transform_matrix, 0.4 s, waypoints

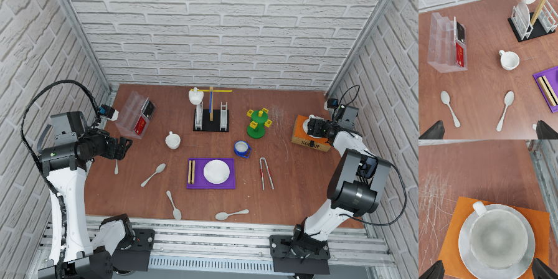R 448 -428 130, 71 -3 -71, -7 -100 -3, 83. L 251 312 290, 68 -21 -70, -30 -95 -1, 84. Camera -150 -5 932, 54 3 -84, 4 -100 -1
right matrix: 0.702 -0.074 0.708 0.448 -0.075 -0.997 -0.030 -0.428 0.708 -0.032 -0.705 0.130; gripper: 0.083
left matrix: 0.666 -0.297 0.684 0.251 -0.213 -0.955 -0.207 0.312 0.715 -0.008 -0.699 0.290; gripper: 0.084

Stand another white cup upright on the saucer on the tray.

right matrix: 0.698 -0.096 0.709 0.450 -0.077 -0.995 -0.059 -0.435 0.712 -0.013 -0.702 0.133
left matrix: 0.666 -0.298 0.684 0.251 -0.213 -0.955 -0.208 0.312 0.715 -0.007 -0.700 0.290
